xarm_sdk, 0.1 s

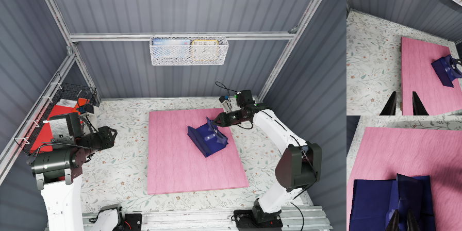R 399 -155 191, 31 60 -73, 41 -78 -47, 11. L 227 280 373, 74 -25 -63, 1 -93 37, 22. Camera -111 73 882, 63 -2 -78, -3 -100 0
right.set_servo_cartesian([398.5, -155.2, 190.8, -147.4, -29.2, 10.0])
right.set_gripper_position(106)
left.set_servo_cartesian([227.2, 280.3, 372.9, 149.2, -42.9, 22.8])
left.set_gripper_position(203)

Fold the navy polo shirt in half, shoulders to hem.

right.set_servo_cartesian([389.2, -143.9, 224.5, -148.8, -31.7, 18.7])
right.set_gripper_position(0)
left.set_servo_cartesian([227.2, 280.4, 373.0, 149.2, -43.0, 22.8])
left.set_gripper_position(209)
